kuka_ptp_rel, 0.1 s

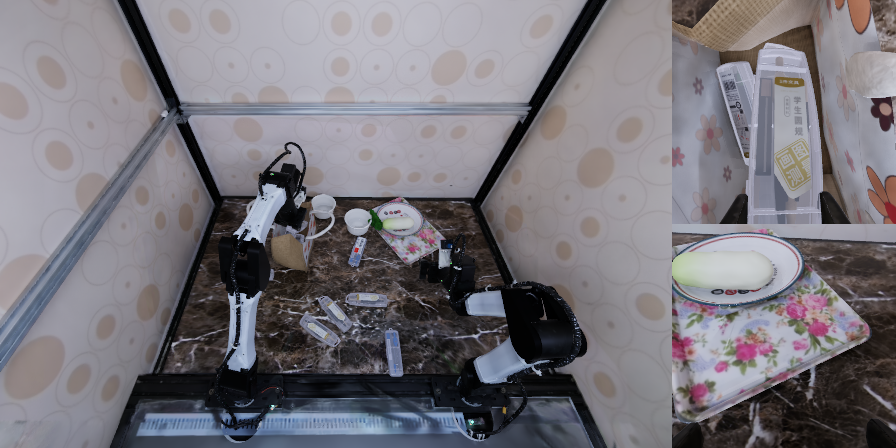R joints 2 91 24 37 0 -1, 386 -283 70, 87 5 -50, 6 -100 1, 95. L joints -13 130 130 -79 1 8, 472 206 152, 19 -5 -98, -33 -95 -1, 38. Camera -132 73 892, 64 -1 -77, -1 -100 1

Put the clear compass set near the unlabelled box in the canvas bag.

L: PTP_REL {A1 -0.03, A2 0.47, A3 0.06, A4 0.01, A5 -0.19, A6 0.29}
L: GRIP(24.4)
